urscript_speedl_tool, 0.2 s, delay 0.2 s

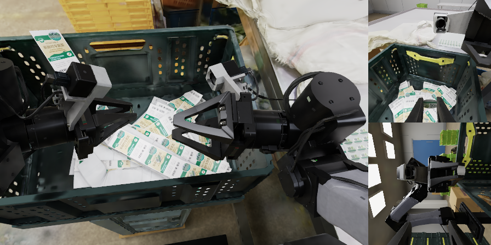R 20 339 154, -100 0 0, 0 100 0, 50. L -69 389 201, 88 29 39, 41 -2 -91, 19. Camera 588, 6 90 43, 100 -7 0

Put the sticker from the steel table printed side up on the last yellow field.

speedl(in_tool([0.019, -0.008, -0.020, 0.00, 0.17, -0.02]), a=5) # right
rq_move(115) # right
speedl(in_tool([-0.060, -0.069, 0.051, 0.11, -0.45, 0.09]), a=5) # left
rq_move(255) # left
